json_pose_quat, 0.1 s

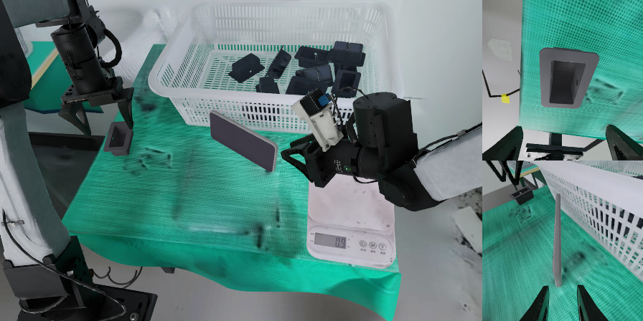R 311 16 73, 38 82 -43, 86 -49 -16, 29. L 326 386 83, -27 -11 -96, 32 -95 1, 85. Camera -79 -7 565, 58 18 -79, 18 -98 -9
{"right": {"position": [0.311, 0.016, 0.073], "rotation": [0.326, -0.753, -0.388, -0.421], "gripper": 0.029}, "left": {"position": [0.326, 0.386, 0.083], "rotation": [0.030, 0.976, 0.162, -0.145], "gripper": 0.085}}

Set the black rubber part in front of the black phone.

{"right": {"position": [0.294, -0.007, 0.095], "rotation": [0.334, -0.746, -0.395, -0.419], "gripper": 0.030}, "left": {"position": [0.354, 0.395, 0.088], "rotation": [0.016, 0.986, 0.103, -0.134], "gripper": 0.084}}
